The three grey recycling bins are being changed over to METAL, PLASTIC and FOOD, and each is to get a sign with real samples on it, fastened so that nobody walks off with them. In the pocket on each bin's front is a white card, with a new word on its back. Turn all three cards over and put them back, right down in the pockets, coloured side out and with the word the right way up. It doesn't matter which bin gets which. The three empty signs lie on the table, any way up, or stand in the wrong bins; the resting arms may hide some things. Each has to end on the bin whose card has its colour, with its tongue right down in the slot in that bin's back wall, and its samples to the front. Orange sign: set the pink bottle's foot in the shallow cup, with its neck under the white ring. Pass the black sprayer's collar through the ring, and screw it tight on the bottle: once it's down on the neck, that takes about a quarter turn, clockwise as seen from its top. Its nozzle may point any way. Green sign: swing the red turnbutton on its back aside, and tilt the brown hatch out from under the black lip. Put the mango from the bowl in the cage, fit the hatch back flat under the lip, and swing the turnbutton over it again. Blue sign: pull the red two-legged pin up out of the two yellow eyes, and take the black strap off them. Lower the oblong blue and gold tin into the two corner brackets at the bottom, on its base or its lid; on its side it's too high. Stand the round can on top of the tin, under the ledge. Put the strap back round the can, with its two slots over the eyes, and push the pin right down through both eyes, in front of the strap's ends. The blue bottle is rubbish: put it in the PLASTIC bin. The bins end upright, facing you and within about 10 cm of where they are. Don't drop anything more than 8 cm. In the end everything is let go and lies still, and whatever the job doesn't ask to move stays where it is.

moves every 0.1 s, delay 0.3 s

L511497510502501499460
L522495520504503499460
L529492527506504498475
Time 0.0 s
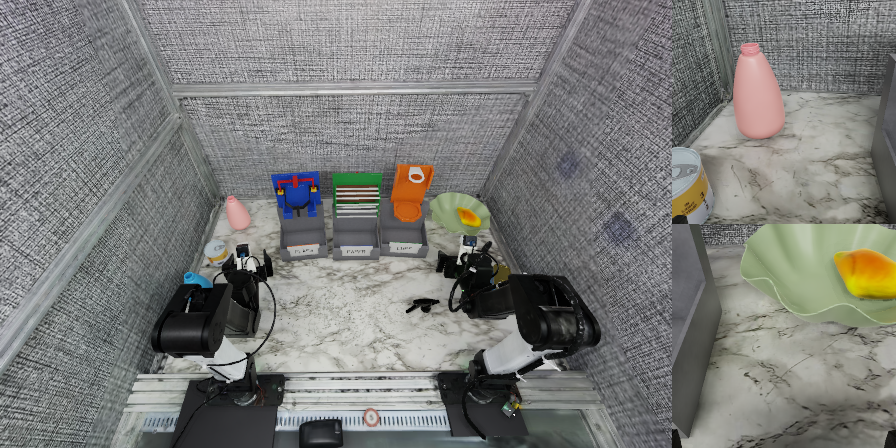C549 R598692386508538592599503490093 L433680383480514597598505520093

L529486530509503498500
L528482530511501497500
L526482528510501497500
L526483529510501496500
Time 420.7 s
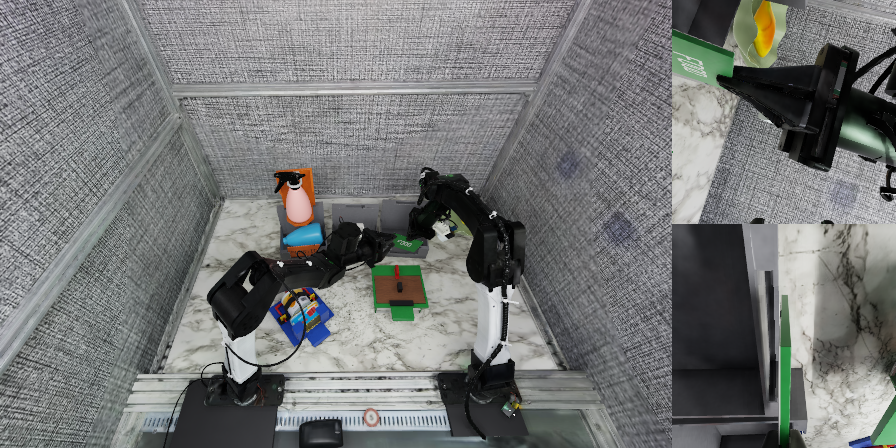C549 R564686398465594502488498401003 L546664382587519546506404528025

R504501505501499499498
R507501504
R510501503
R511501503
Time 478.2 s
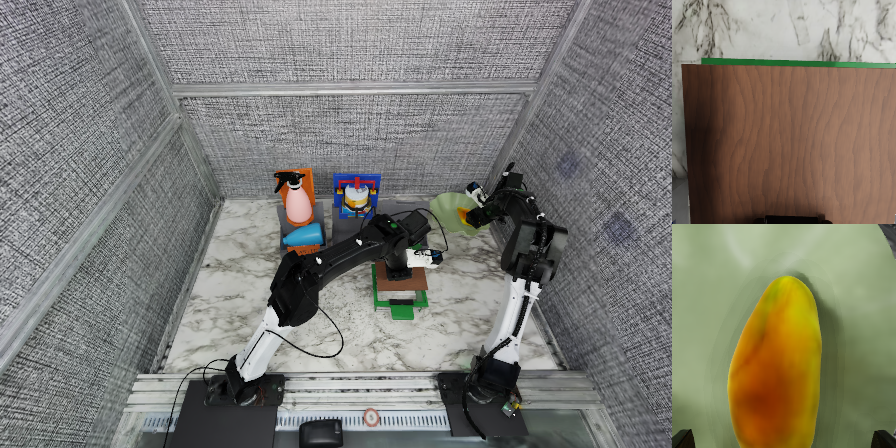C549 R631694430496585553588478542081 L553684357528596510502510401023

R498514509
R498514509
R498516510
R498513509
R498510511
R497506509
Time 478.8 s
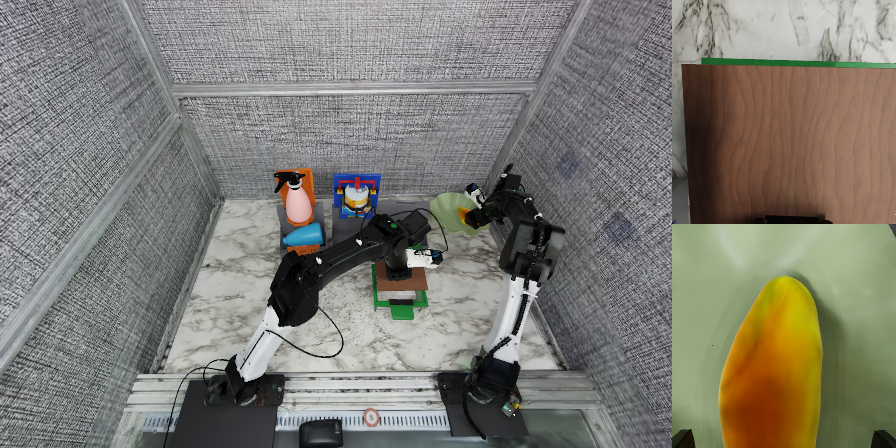C549 R631699432496585552589479541081 L553684357528596510502510401024

R496506508
R496506507
R496507508500500499500
R496509508
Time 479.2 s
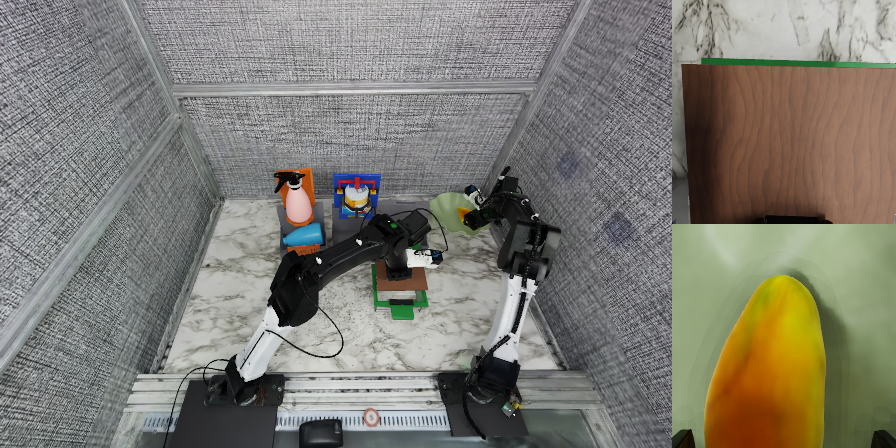C549 R632702434496585553589479541081 L553684357528596510502510401024

R496509508
R496508506
R496505504
R497503503
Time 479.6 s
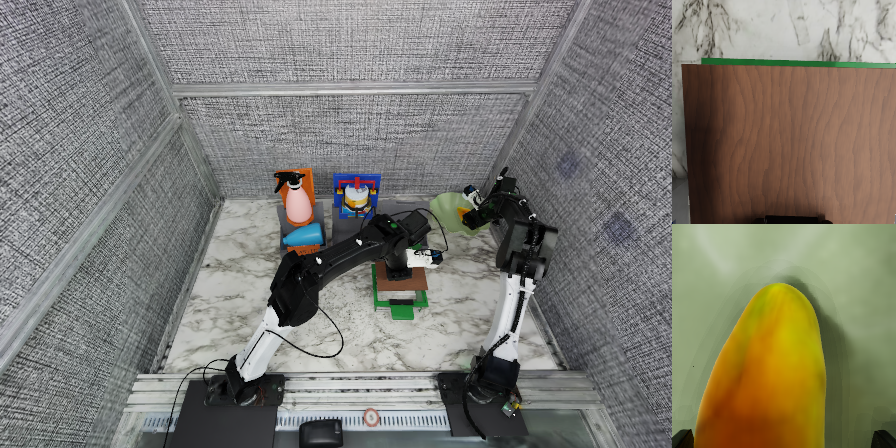C549 R632704436496585553589479541081 L553684357528596510502510401024

R498502502
R498502502
R498502502
R498502502
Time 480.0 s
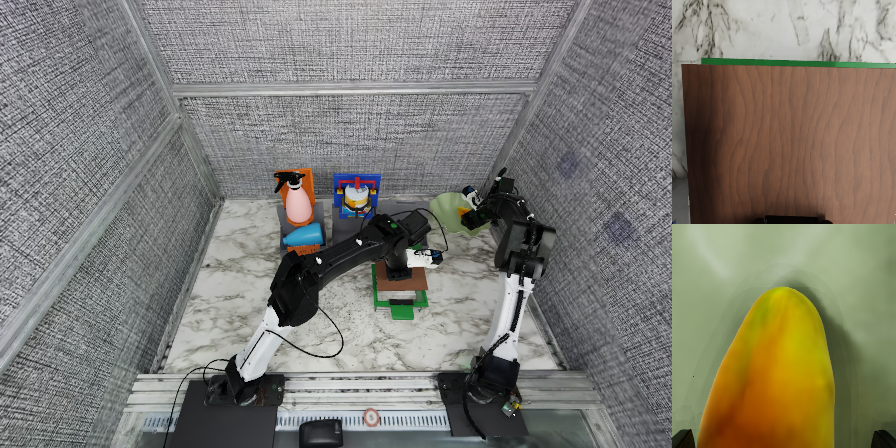C549 R631704437496585553589479541081 L553684357528596510502510401024

R498502502
R499502501
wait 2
R501499500500501499460
R501499500500501499460
